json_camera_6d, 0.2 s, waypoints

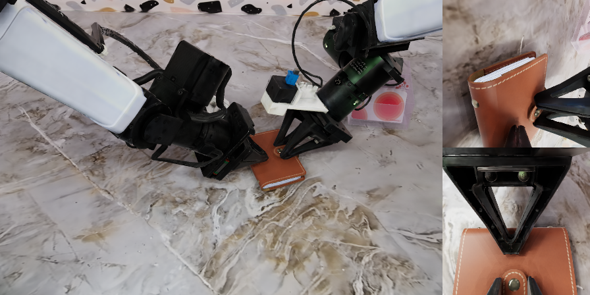R 102 -2 651, -66 65 39, -30 -69 65, 21. L 60 12 641, 72 27 63, 62 -66 -42, 0. Camera 517, -1 -67 -74
{"right": {"position": [0.102, -0.002, 0.651], "rotation": [-0.692, -0.311, -0.651, -0.302, -0.694, 0.653], "gripper": 0.021}, "left": {"position": [0.060, 0.012, 0.641], "rotation": [-0.304, -0.697, 0.649, 0.619, -0.663, -0.422], "gripper": 0.000}}

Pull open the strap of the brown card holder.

{"right": {"position": [0.109, -0.020, 0.634], "rotation": [-0.687, -0.314, -0.656, -0.297, -0.703, 0.647], "gripper": 0.036}, "left": {"position": [0.058, 0.014, 0.640], "rotation": [-0.325, -0.685, 0.652, 0.635, -0.669, -0.387], "gripper": 0.000}}
